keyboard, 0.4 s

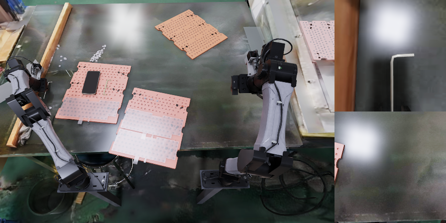R 302 626 475, 0 88 47, 100 0 1, 92. L -672 918 683, -2 92 39, 100 -1 7, 19. Camera 932, 1 86 51, 100 -1 0

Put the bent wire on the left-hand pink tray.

L> x5
